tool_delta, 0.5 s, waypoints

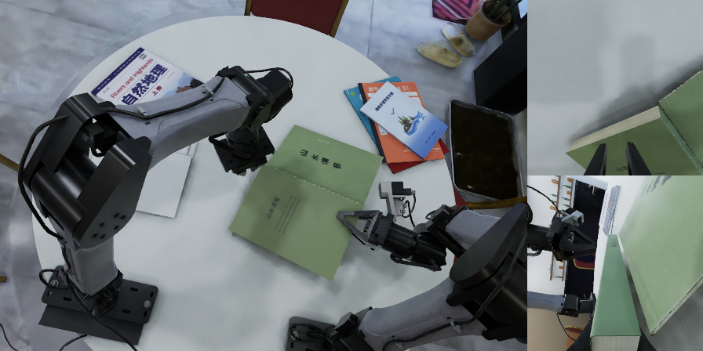R 262 632 199, -84 28 46, 35 93 7, 22. L 57 632 298, 15 99 -5, 90 -12 42, 20. Camera 717, 13 90 41, 99 -15 0

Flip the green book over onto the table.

R507487493502503497478 L511484466499509506501
